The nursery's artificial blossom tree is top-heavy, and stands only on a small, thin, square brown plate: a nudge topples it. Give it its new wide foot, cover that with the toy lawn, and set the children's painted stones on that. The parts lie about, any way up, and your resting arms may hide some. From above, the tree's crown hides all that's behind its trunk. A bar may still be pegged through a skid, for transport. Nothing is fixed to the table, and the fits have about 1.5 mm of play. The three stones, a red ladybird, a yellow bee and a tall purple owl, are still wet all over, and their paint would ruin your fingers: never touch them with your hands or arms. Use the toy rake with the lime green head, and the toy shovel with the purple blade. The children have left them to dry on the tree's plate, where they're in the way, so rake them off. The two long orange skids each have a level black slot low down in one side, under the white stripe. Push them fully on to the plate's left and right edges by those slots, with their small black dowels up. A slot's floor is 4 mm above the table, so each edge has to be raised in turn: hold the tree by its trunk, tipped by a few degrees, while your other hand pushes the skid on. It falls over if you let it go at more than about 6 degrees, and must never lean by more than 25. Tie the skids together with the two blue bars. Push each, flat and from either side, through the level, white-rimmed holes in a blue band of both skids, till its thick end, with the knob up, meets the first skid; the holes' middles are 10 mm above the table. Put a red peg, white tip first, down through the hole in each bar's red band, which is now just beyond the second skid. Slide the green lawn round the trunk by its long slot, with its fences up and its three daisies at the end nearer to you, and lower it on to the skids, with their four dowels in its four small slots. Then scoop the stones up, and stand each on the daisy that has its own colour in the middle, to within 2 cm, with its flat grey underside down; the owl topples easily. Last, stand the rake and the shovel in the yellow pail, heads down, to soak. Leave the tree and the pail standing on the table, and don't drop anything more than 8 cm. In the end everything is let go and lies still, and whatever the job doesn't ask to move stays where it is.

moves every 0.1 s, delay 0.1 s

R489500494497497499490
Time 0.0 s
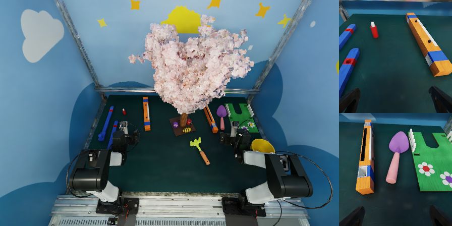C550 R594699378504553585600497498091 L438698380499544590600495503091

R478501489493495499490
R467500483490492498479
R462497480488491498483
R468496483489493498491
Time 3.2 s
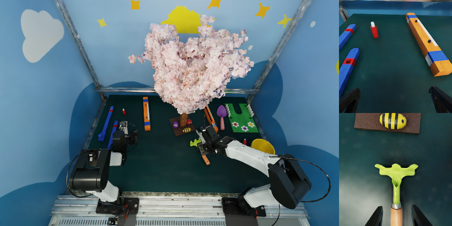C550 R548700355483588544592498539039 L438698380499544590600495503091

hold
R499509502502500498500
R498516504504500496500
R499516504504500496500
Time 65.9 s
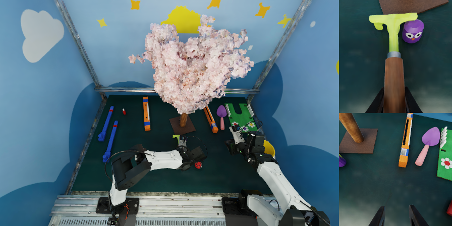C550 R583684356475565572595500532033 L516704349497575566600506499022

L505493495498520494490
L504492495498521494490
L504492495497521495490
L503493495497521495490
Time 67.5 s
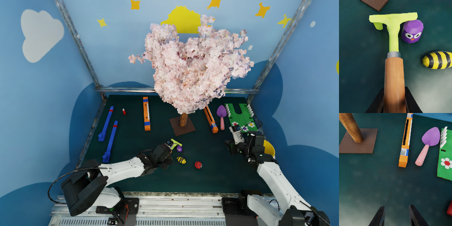C550 R583684356475565572595500532033 L496703341534578553582503442022

L488495478500519497490
L487495478500518497490
L487495479500517497490
L486495479499516497490
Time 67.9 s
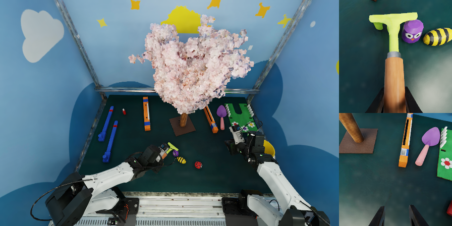C550 R583684356475565572595500532033 L488703337540578548574504433022

L486495478499515496490
L486495477500515496490
L486495476500514496490
L486495477500514497490
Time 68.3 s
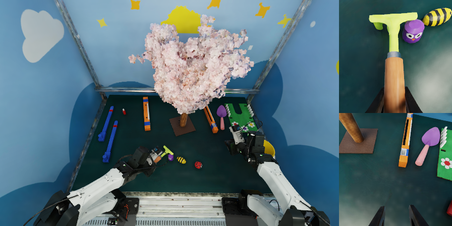C550 R583684356475565572595500532033 L480703332543578545570503428022

L488495478500513496490
L492495480500512496490
L495495482500512496490
L502495487500511496490
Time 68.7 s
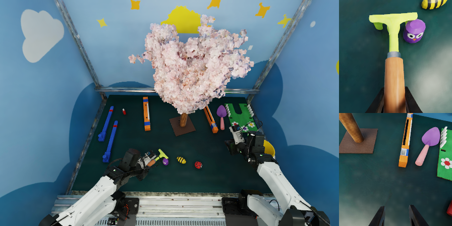C550 R583684356475565572595500532033 L472703327544579543567503425022

L504494490501510495490
L504493491502509495490
L502494490501509495490
L502494491502508495490
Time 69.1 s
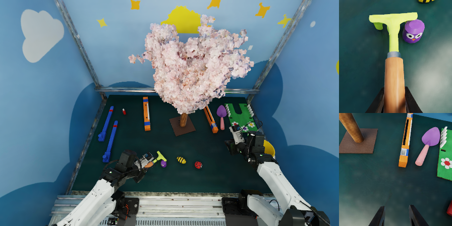C550 R583684356475565572595500532033 L470703324545579541564503423022

L503494491502508495490
L503494491502508495490
L504494493502508495490
L507494495502507495490
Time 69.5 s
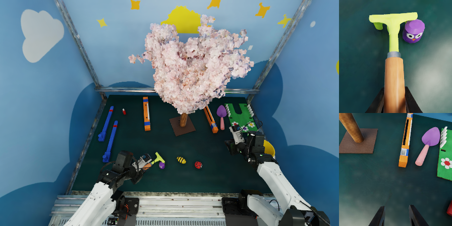C550 R583684356475565572595500532033 L467703323546579540563503422022

L509494496502507495490
L509493496502507495490
L509494497502506495490
L509494497502506495490
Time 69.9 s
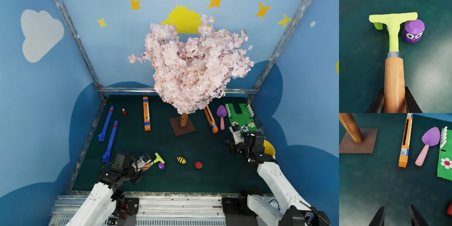C550 R583684356475565572595500532033 L467703322547579540562503422022

L508494498502505495490
L507493500502504496490
L505494502502502496490
L504495503502501497490
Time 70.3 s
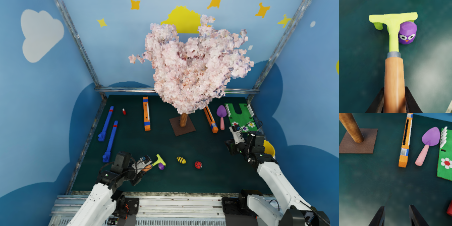C550 R583684356475565572595500532033 L468703321550578537558501419022

L502495504
L501496504
L501497504
L500497504
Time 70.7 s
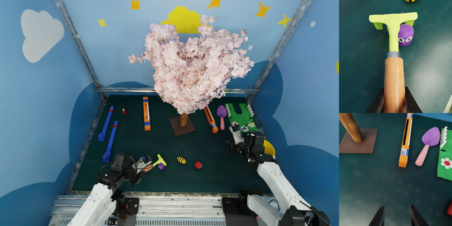C550 R583684356475565572595500532033 L469702321552577537558500418022

L500498503
L500499502
hold
hold
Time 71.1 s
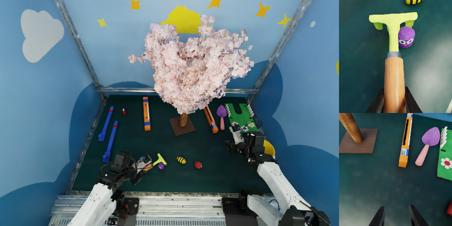C550 R583684356475565572595500532033 L469702321553576538558501418022

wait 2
L504491503
L508482507
L508466508
L505456506
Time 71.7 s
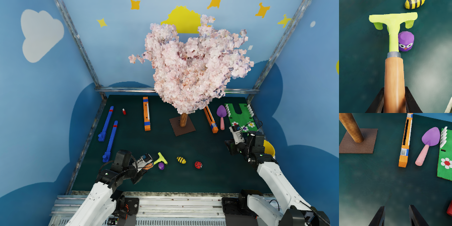C550 R583684356475565572595500532033 L471698323553576538557501418022

L503451498500504499490
L502453489499510498490
L504468481497517496490
L507479476497523494490
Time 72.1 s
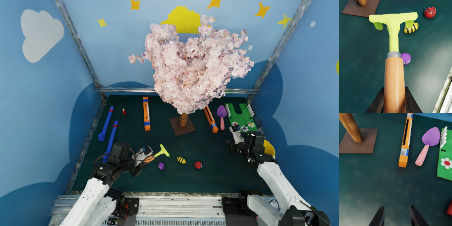C550 R583684356475565572595500532033 L473681325557572540554504416022

L511499472498527492490
L513509471499530490490
L514523472501531489490
L515536473501530488490
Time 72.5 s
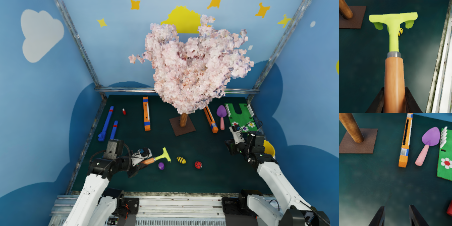C550 R583684356475565572595500532033 L474679321568568527535502406022

L513530477501524490490
L511527483503520490490
L510527489505517490490
L509535488504516491490
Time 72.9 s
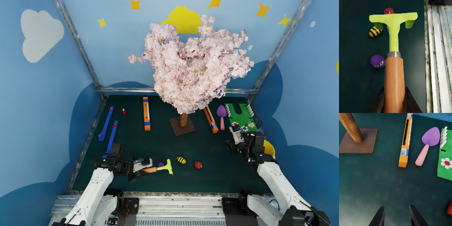C550 R583684356475565572595500532033 L476691315577563510514499401022

L508528489503513492490
L507522493504510493490
L506518496505507493490
L505518495503505494490
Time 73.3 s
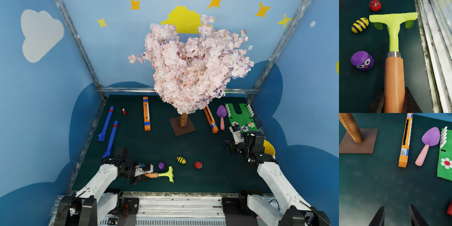C550 R583684356475565572595500532033 L477702313580560501503499400022

L504515494501504495490
L504511495501504495490
L503506495500503496490
L503505494499502496490
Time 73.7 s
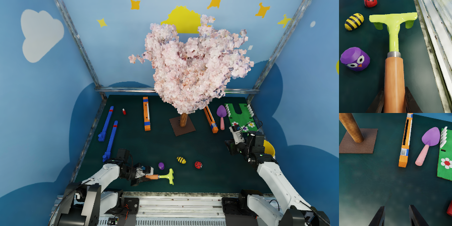C550 R583684356475565572595500532033 L478707313581559500499502400022

L503506493498501496490
L503508491496501496490
L502509490496501497490
L502508491496501497490
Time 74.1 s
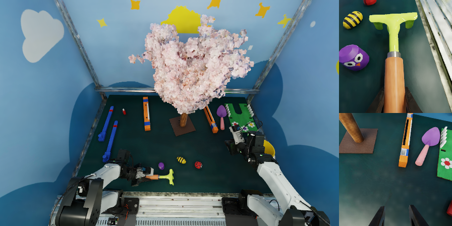C550 R583684356475565572595500532033 L478710314581558501498504400022

L502505491496501497490
L502503491496501497490
L502501491496501497490
L502500490496500497490
